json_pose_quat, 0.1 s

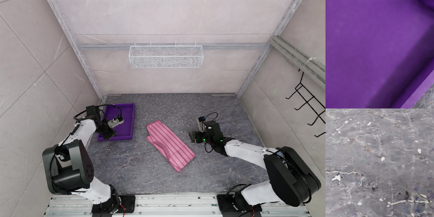R 358 -147 67, 66 29 -69, 29 -95 -12, 93. L 362 375 92, 38 -13 -92, -75 -62 -23, 61. Camera -51 68 801, 64 0 -77, -1 -100 0
{"right": {"position": [0.358, -0.147, 0.067], "rotation": [0.113, -0.912, -0.114, -0.379], "gripper": 0.093}, "left": {"position": [0.362, 0.375, 0.092], "rotation": [0.029, -0.876, 0.436, -0.204], "gripper": 0.061}}

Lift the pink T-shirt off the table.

{"right": {"position": [0.360, -0.122, 0.069], "rotation": [0.125, -0.921, -0.121, -0.350]}, "left": {"position": [0.350, 0.370, 0.094], "rotation": [0.011, -0.834, 0.539, -0.117], "gripper": 0.055}}
